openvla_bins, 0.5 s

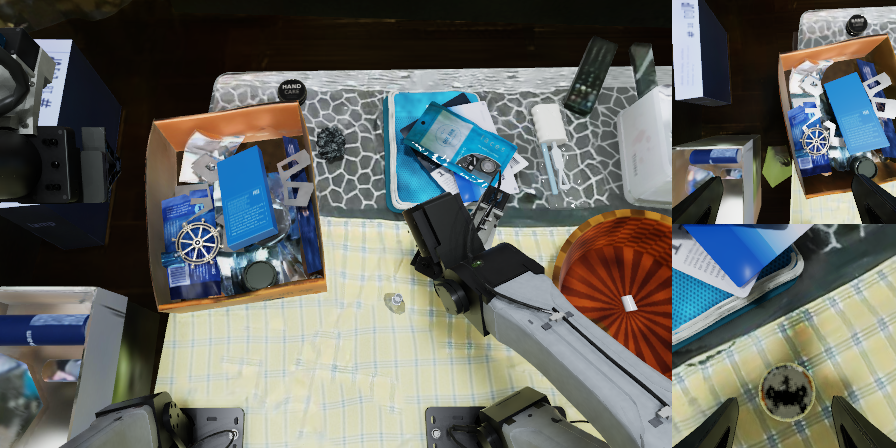R 185 49 695, 25 -9 97, 87 46 -18, 68. L -279 -61 476, 0 -12 99, 100 0 0, 92. Camera 719, 0 -35 -94

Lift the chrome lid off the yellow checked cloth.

130 132 143 130 129 130 187 128 128 128 128 128 128 255
